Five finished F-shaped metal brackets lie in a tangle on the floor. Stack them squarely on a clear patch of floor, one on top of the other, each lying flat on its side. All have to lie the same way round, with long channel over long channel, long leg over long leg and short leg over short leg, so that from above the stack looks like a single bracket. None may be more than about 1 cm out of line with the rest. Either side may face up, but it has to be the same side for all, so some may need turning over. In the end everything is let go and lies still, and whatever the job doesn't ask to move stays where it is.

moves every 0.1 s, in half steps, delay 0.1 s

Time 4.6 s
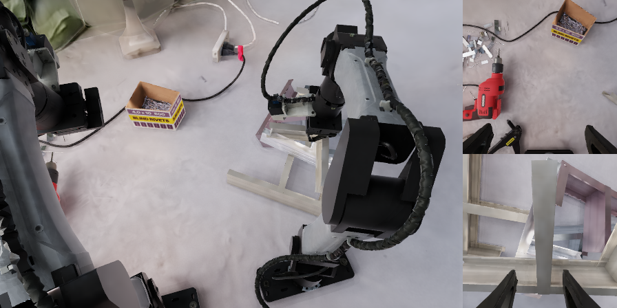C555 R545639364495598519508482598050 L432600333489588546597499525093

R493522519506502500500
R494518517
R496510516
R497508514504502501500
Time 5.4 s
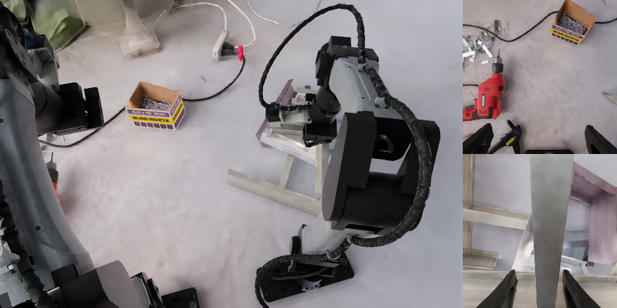C555 R544646364494598518507482598050 L432600333489588546597499525093

R496502507
R496498509
R496498509
R496498509
R498498510
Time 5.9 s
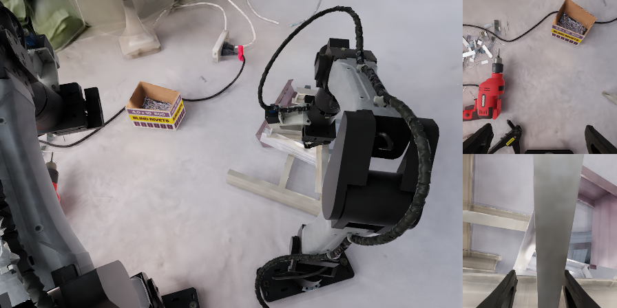C555 R544646364494598518507482598050 L432600333489588546597499525093

R498498508
R501498504
hold
hold
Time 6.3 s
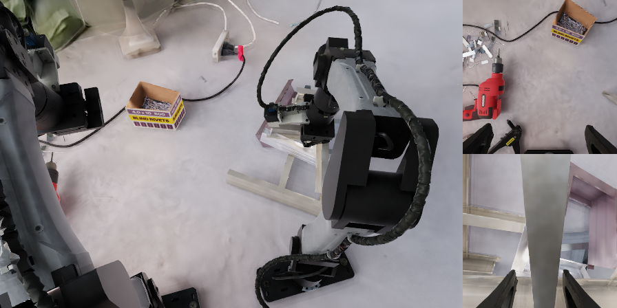C555 R543646365494598519508481598050 L432600333489588546597499525093

hold
hold
R500500500500500500460
R500500500500500500460
R500500500500500500470
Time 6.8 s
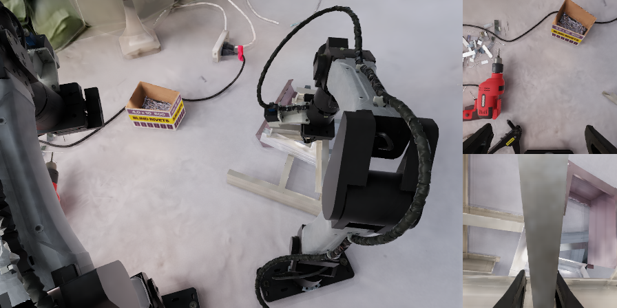C555 R544646365495598519508481598031 L432600333489588546597499525093

R500500500500500500485
R500500500500500500486
R500500500500500500486
R499486487494506500490
R498472475487512503490
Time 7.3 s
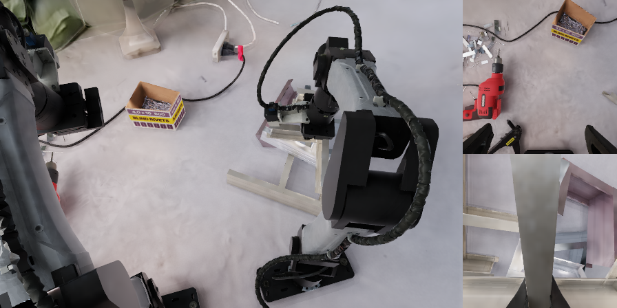C555 R544646366495598520508480598015 L432600333489588546597499525093

R483448479489524503490
R467430490495532505490
R445428497499540504490
R435436494500548506490
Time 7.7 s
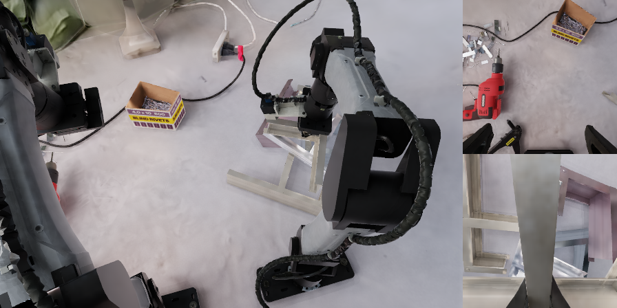C555 R540640364495599516517485597015 L432600333489588546597499525093

R435452488500554508490
R442462486500560508490
R448468485500564508490
R449468489502564509490
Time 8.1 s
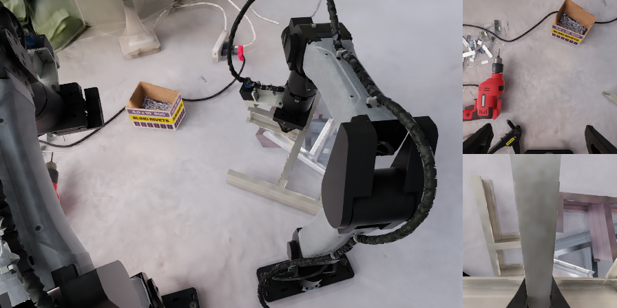C555 R528636362496599514538488592015 L432600333489588546597499525093

R449472491502564509490
R448476493503566511490
R446482493501566511490
R446486495501566511490
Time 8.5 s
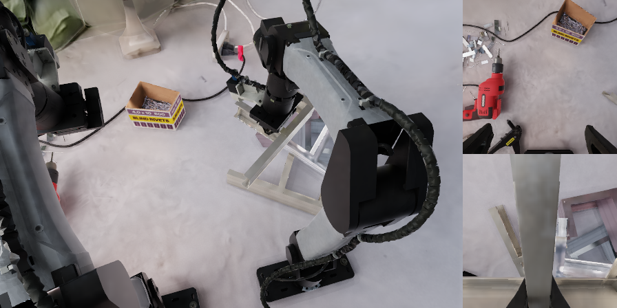C555 R520634359496599513559492580015 L432600333489588546597499525093

R444490494502564509490
R443492496502564509490
R445496499500564508490
R444498501501564511490
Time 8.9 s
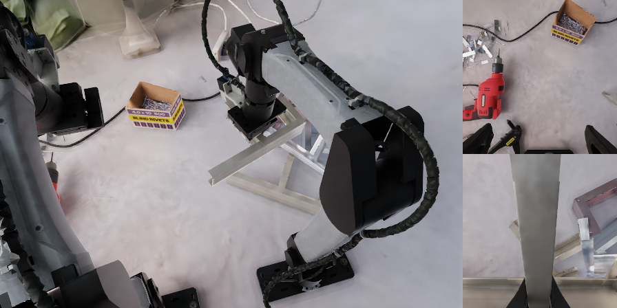C555 R511635355496599511579496562015 L432600333489588546597499525093

R444500501502564509490
R442500500502564509490
R442504502502564509490
R441504506502564509490
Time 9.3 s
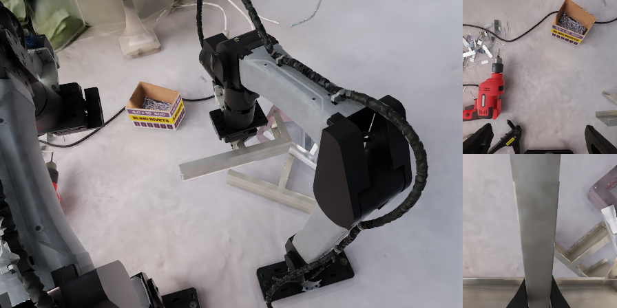C555 R501638352497600507594500534015 L432600333489588546597499525093

R441506506504564509490
R439506505504564509490
R439508505504564509490
R439510505502562509490
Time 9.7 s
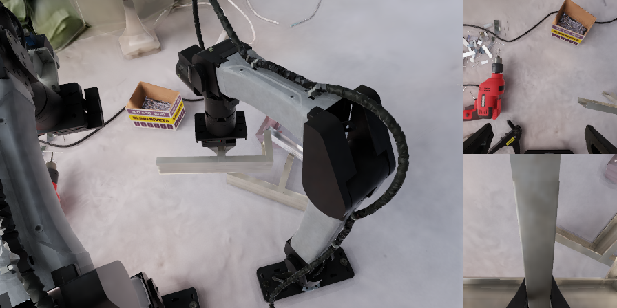C555 R493641349498600505599501511015 L432600333489588546597499525093

R439512505502562509490
R439512505502562509490
R437514503502562509490
R437516503502562509490
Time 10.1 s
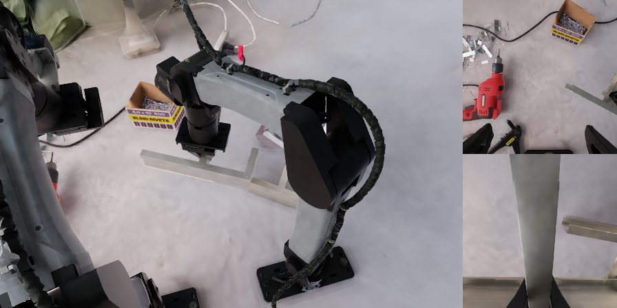C555 R485646348499600503598502483015 L432600333489588546597499525093

R437518505500562508490
R435520504500562508490
R430526507501560511490
R424530506501556511490
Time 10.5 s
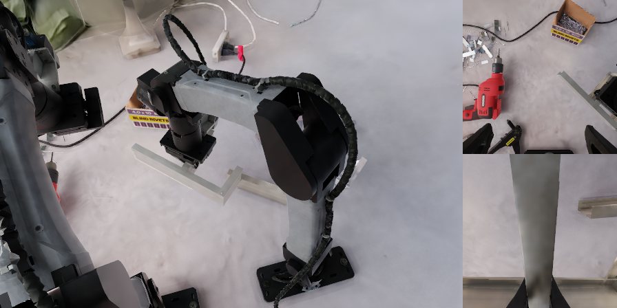C555 R476652346500600501588501453015 L432600333489588546597499525093

R424540508504544509490
R429542511504532509490
R437538511504522509490
R458532512504514507490
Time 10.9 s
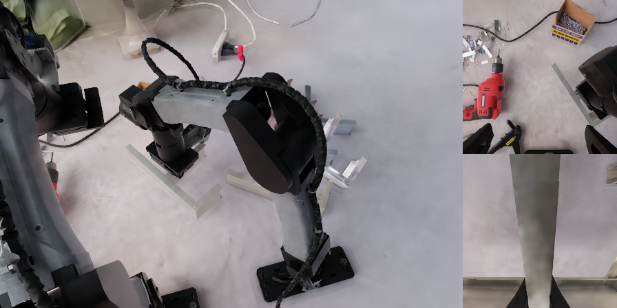C555 R467661345500600500578501437015 L432600333489588546597499525093

R470526513504508507490
R479522511503504505490
R488522505
R496524501
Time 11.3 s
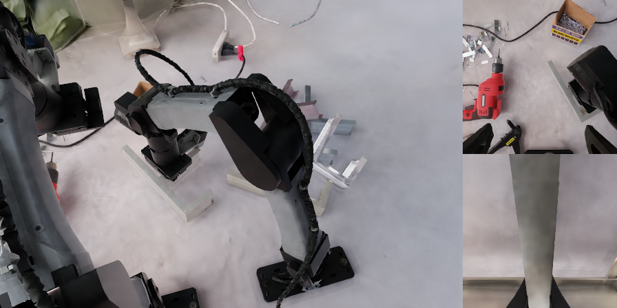C555 R463665346497600502575503433015 L432600333489588546597499525093

R500522498499500498490
R500520498
R501520496
R505520495499500498490
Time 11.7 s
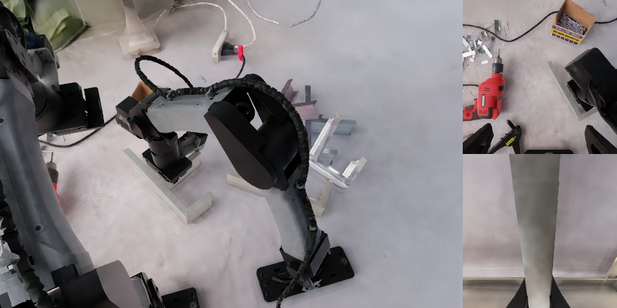C555 R463668346498600501574502433015 L432600333489588546597499525093

R503516497
R500510500
R500506500
R498506500
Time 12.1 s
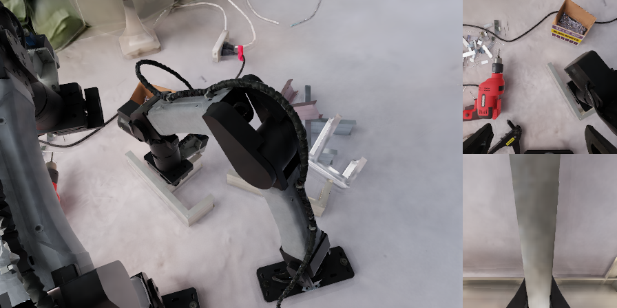C555 R464670345499600501574501433015 L432600333489588546597499525093

R500506500
R500506500
R500506500
R500506500
R500506500
R500506500
R500506500
R500506498
R502504499
R500504498
R502504499499500498536
R502504499499500498536
R500502500499500498526
R500488500
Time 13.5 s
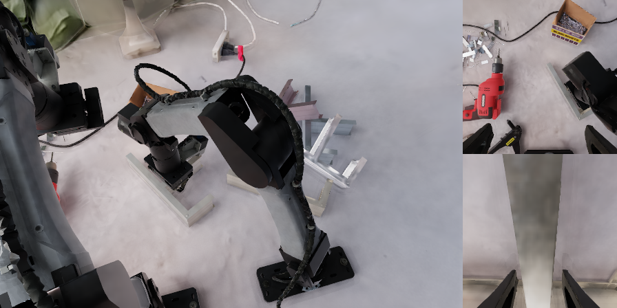C555 R464672345500600500574500433049 L432600333489588546597499525093

R500484502
R500484502
R513456491497494495500
R527428482492488490500
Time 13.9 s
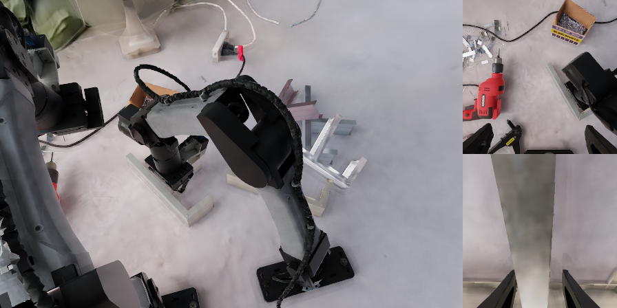C555 R464672345501600499574498433049 L432600333489588546597499525093

R533398502495476495500
R535378523500466502500
R553388544500456506500
R570406557499450504500
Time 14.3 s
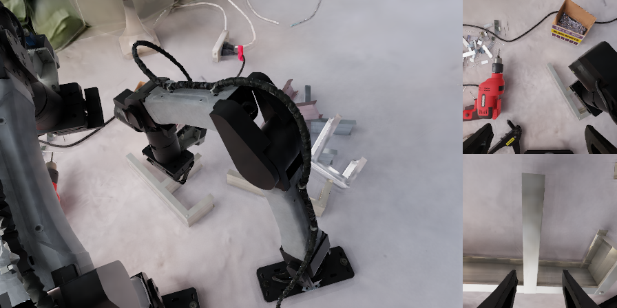C555 R466660346502600498581497441049 L432600333489588546597499525093

R578432550498444501500
R570448542496438501500
R563454536497434503500
R557454537499432504500
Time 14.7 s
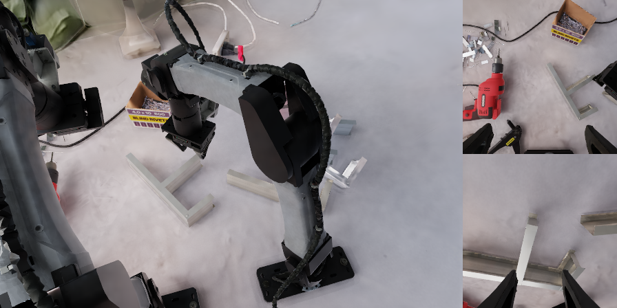C555 R478651355502600496591496459049 L432600333489588546597499525093

R556454539500432506500
R558454541500430508500
R561458544500432508500
R559460544502432509500
